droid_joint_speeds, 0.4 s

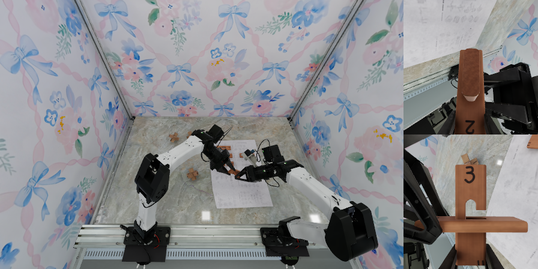R joints 17 71 45 -38 -50 14, 216 -106 149, 5 82 -57, 29 -56 -78, 27. L joints -41 112 97 -58 51 -60, 235 -70 176, -38 -71 -60, 34 -71 62, 27. Camera -123 67 879, 63 0 -78, 0 -100 1

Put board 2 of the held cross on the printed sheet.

[0.00, 0.00, 0.00, 0.00, 0.00, 0.01, 0.82, 0.06, 0.06, 0.10, -0.10, 0.01, 0.09, 0.82]
